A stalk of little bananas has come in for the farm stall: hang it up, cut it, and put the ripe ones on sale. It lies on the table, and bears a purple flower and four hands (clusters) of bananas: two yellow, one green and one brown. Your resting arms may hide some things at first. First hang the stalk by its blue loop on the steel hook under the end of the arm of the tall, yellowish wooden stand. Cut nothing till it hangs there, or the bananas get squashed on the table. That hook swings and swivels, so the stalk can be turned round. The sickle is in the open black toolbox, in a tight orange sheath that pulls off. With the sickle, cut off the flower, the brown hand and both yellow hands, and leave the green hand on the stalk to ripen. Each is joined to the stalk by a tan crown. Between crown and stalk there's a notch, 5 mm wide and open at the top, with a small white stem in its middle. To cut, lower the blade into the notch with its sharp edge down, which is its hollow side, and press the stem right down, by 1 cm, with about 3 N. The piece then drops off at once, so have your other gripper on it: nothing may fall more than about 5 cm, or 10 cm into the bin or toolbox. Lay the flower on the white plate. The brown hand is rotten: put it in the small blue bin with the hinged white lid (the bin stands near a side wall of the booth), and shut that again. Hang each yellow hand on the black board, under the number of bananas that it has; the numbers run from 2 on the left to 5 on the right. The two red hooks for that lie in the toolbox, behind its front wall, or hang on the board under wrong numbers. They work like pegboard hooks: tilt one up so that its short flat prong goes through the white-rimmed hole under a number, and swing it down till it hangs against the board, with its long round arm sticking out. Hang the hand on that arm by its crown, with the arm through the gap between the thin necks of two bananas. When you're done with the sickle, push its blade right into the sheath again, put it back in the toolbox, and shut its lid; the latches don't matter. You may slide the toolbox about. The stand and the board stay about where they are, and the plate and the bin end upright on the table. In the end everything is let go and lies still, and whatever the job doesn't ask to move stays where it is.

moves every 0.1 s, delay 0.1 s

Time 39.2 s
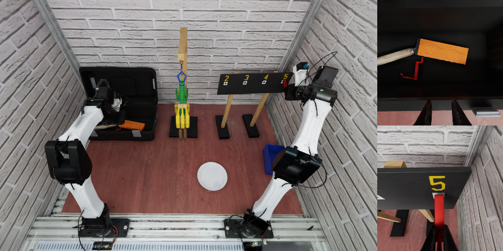C552 R611636414493556583600501507011 L415686401499589545600501501026

R499504484496501499490
R499506482497501499490
R498507479497501499490
R496506475496501500490
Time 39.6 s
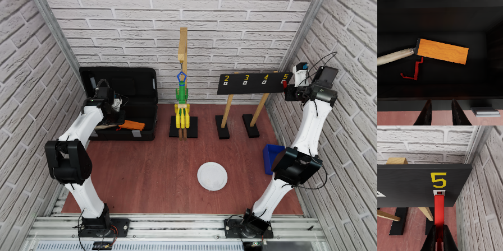C552 R611636412494556583600500507011 L415686401499589545600501501026

R495505474496501500490
R481499477494500499490
R468485479495499497490
R465468482500499495490
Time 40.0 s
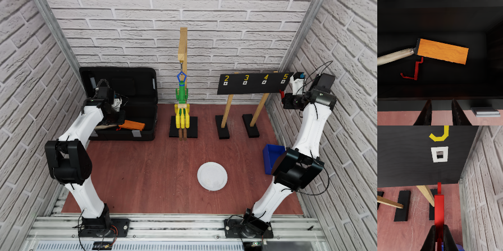C552 R610646405493567574600505504011 L415686401499589545600501501026

R459460487504499494490
R464459489506500494490
R471461491508502495490
R482465494509502496490
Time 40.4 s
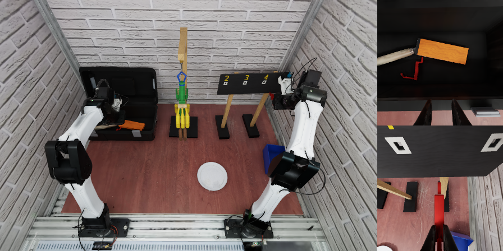C552 R597645402493573568600503508011 L415686401499589545600501501026

R486467495510503497490
R487470496509502498490
R485471498509502498490
R485471499510501498490
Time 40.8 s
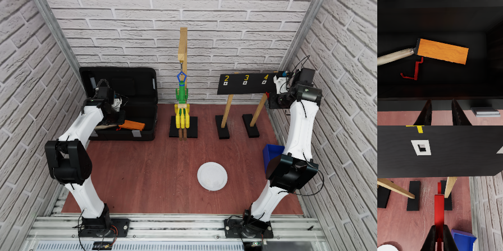C552 R593644402494574567600502507011 L415686401499589545600501501026

R487470498511501498490
R489469498511501498490
R489467499512501498490
R489467500512501498490
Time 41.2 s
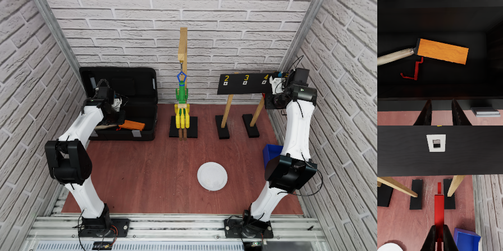C552 R589645401494575566600502507011 L415686401499589545600501501026

R491467500512501498490
R495467500513501498490
R497467500513501498490
R498467500513501498490
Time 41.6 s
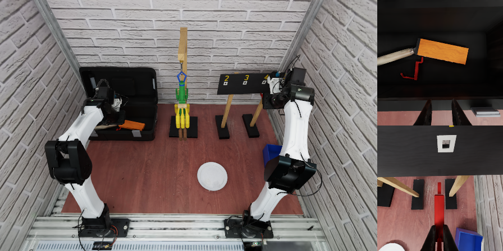C552 R587645401494575566600502507011 L415686401499589545600501501026

R498466501513501498490
R498466501513501498490
R498469501512500498490
R498477502509500498490
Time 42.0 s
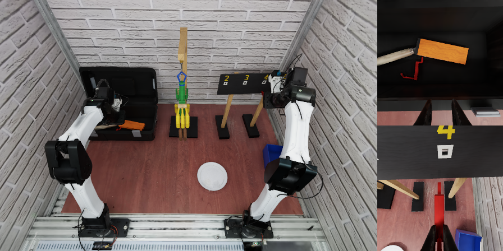C552 R587641400495572570600501506011 L415686401499589545600501501026

R499490504505500499490
R500500505
R501504504
R501505502
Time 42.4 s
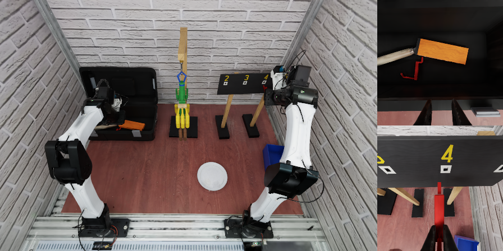C552 R587635401496566575600499506011 L415686401499589545600501501026

R501505502
R501505502
R501505501
R501505501
R500505501
R500504501
R500503501
R500502501
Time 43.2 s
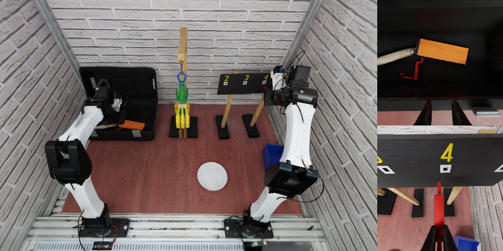C552 R587636401496567574600499506011 L415686401499589545600501501026

hold
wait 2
R500499501
R501499502
R501500503
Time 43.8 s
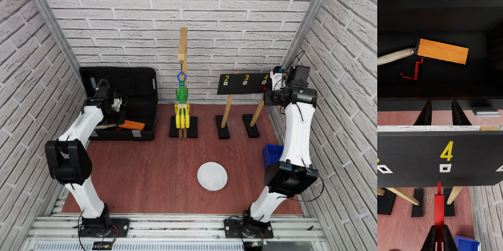C552 R587637402496567574600499505011 L415686401499589545600501501026

R502499504
R502497504
R502495504
R502493504
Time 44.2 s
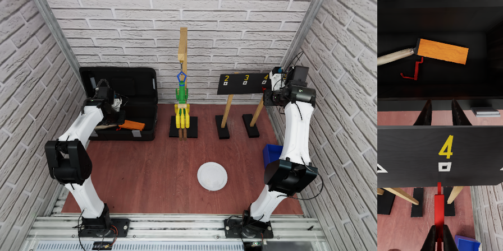C552 R587639403496568573600500505011 L415686401499589545600501501026

R502493504
R502494504
R502495504
R503495504
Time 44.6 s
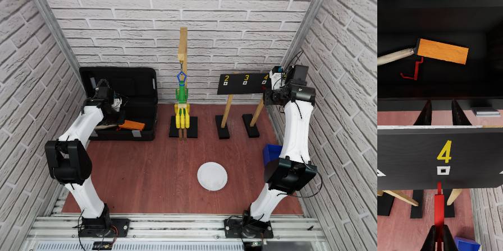C552 R588639404496568573600500505011 L415686401499589545600501501026

R503494505
R502494503
R502494501
R501495499
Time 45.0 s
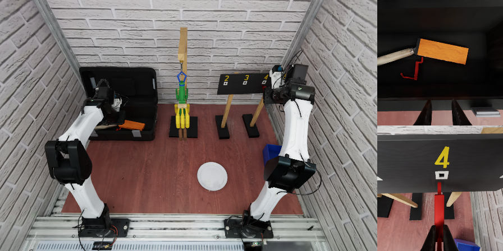C552 R588639406496568573600500505011 L415686401499589545600501501026

R501494498
R501496498
R501498498
hold
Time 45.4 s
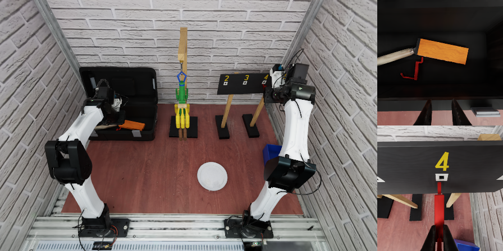C552 R588637406496567574600499505011 L415686401499589545600501501026

hold
R500499499
hold
R500498500
R501498500
R501498500
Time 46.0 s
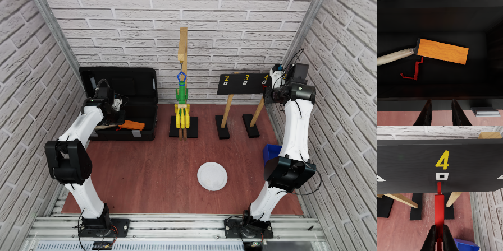C552 R588637406496567574600499506011 L414686401499589545600501501026

hold
hold
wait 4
R501500500
hold
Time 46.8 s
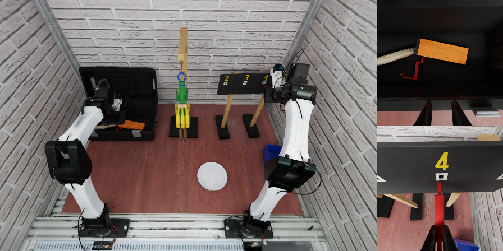C552 R588637406496567574600500506011 L414686401499589545600501501026

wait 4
R501499501
R501497503502500499490
R501496504
R502495505503500499490
R502493506504501499490
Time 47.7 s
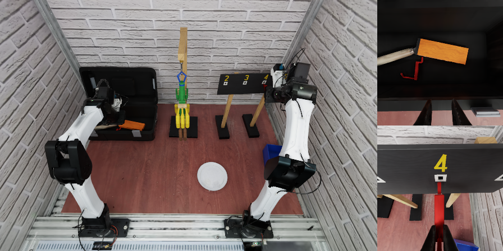C552 R589637406496567574600499506011 L414686401499589545600501501026

R502492507505500499490
R502492507505501499490
R502493506504501499490
R502495504503501499490
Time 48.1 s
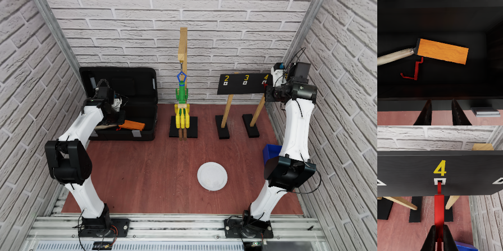C552 R589636407496566575600499506011 L414686401499589545600501501026

R501496503503501499490
R501496503503501499490
R501496503
R501498502
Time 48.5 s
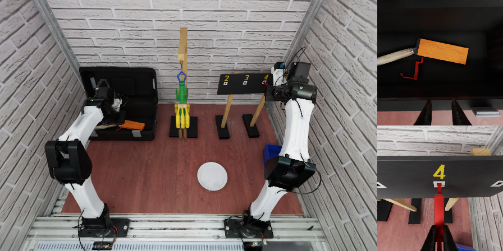C552 R589635407497564576600498506011 L414686401499589545600501501026

hold
hold
R501498499
R501498498
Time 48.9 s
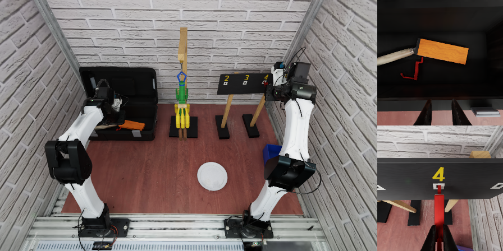C552 R589635408497564577600498506011 L414686401499589545600501501026

R501498498
R500497498
R500497497
R501497497
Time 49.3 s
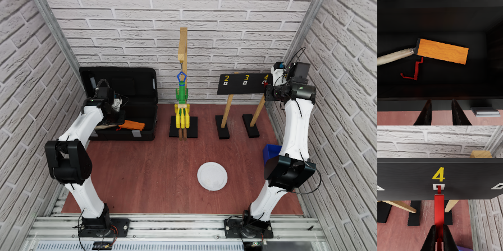C552 R589635408497564577600498506011 L414686401499589545600501501026

R501496499
R500496502
R500495505
R500494507
R501494510
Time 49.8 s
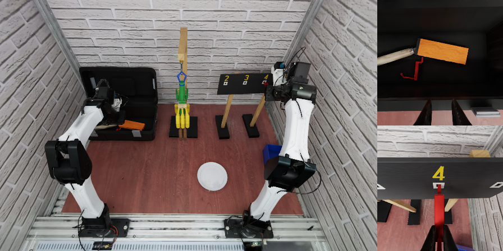C552 R589635408497564576600498506011 L414686401499589545600501501026

R501494513
R501494513
R501495513503499500490
R501495512504499500490
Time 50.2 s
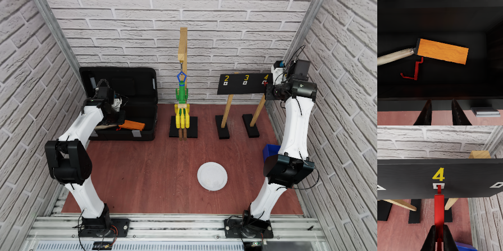C552 R589635408497566575600498505011 L414686401499589545600501501026

R501495512504499500490
R500498513508498501490
R500501515513497502490
R500503514516497503490
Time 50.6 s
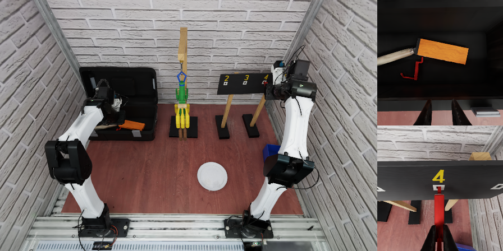C552 R589635409497564576600498506011 L414686401499589545600501501026

R498502511517497503490
R498502512518497503490
R498502512518497503490
R498502512518498502490
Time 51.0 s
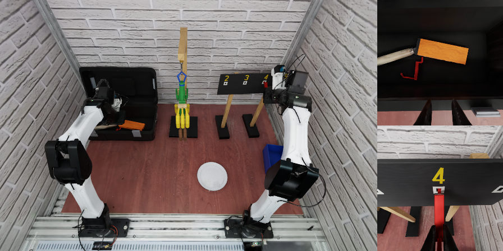C552 R589637410496552585600499506011 L414686401499589545600501501026

R498502512518498502490
R498502513518498502490
R499504514518498503490
R500505515517498503490
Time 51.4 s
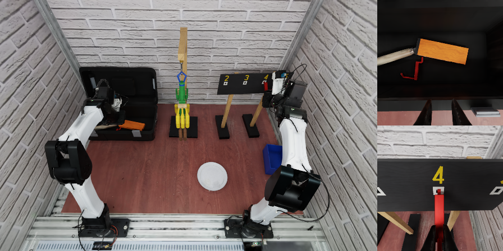C552 R589637410495537593600499506011 L414686401499589545600501501026

R499507516517498503490
R499508517517498503490
R499509518518498502490
R499510519518498502490
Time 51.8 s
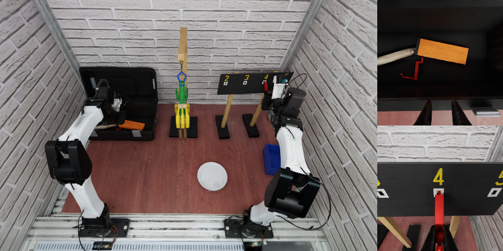C552 R589637411494522597600500507011 L414686401499589545600501501026

R498511518517499502490
R497512517517499503490
R497513518516499503490
R497515518516498503490
